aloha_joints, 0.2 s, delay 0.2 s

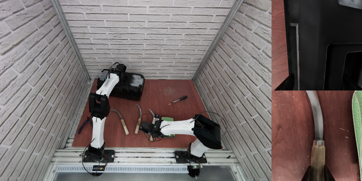R joints 67 97 50 -37 25 78, 177 -73 29, 41 -9 -91, -22 -98 0, 22. L joints -15 126 122 -63 -15 -96, 512 213 169, 42 14 -90, 91 -13 40, 79. Camera -129 75 878, 64 -1 -77, 0 -100 2
[-0.264, 2.197, 2.136, -1.107, -0.257, -1.677, 0.84, 1.165, 1.687, 0.869, -0.654, 0.433, 1.363, 0.23]

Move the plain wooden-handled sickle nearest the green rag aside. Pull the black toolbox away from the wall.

[-0.385, 2.242, 2.173, -1.134, -0.257, -1.848, 0.49, 1.162, 1.686, 0.837, -0.627, 0.454, 1.366, 0.48]
